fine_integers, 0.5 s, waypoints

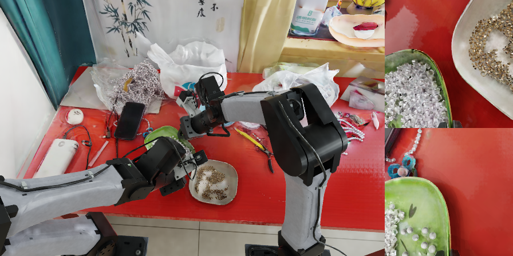R 348 65 36, 14 61 -78, 55 -70 -45, 6. L 216 62 50, 56 -30 -77, -79 -46 -40, 6. Camera -120 3 699, 60 4 -80, 6 -100 0
34785,6510,3620,-24264,-6695,-4184,602,21601,6161,4956,-24172,15980,-10318,624

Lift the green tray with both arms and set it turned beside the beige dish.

31547,10820,5345,-20882,-11986,-2601,0,20924,4174,5800,-25796,8853,-10059,0
